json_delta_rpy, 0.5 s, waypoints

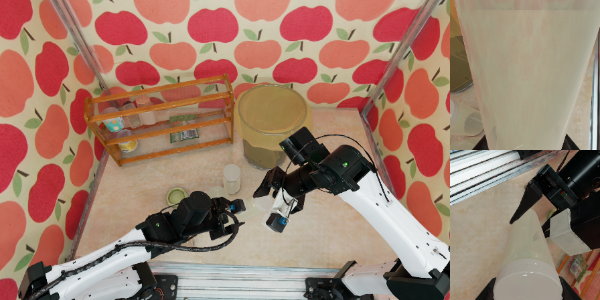R 173 -53 299, -1 57 -82, 42 75 51, 54. L 170 19 199, 37 -76 -53, -93 -31 -20, 54. Camera -97 33 919, 57 3 -82, 2 -100 -2

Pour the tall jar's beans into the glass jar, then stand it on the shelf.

{"right": {"position": {"x": 2.8, "y": 4.0, "z": -4.7}, "rotation": {"roll": -0.4, "pitch": -0.1, "yaw": -1.1}, "grip": 0.39}, "left": {"position": {"x": 0.2, "y": -1.1, "z": 2.5}, "rotation": {"roll": -0.3, "pitch": -0.3, "yaw": 0.0}, "grip": 0.39}}
